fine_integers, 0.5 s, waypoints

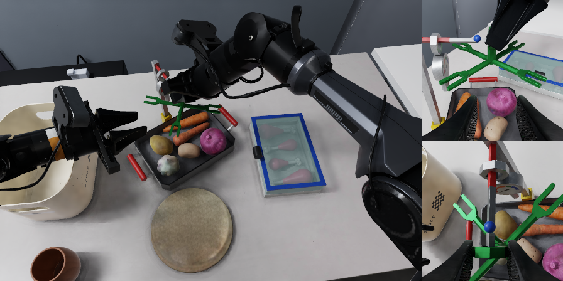R 430 -26 226, 31 56 -77, 43 -80 -42, 30. L 387 73 206, 39 -88 -26, -91 -40 -1, 33. Camera 60 -30 639, 53 -7 -85, -14 -99 0
43049,-2630,22591,-24992,-4555,-5823,3000,38717,7295,20611,17381,-11430,13377,3345

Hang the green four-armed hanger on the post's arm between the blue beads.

43699,-2317,22791,-25017,-4580,-5773,0,38726,7231,20635,17345,-11447,13360,3392
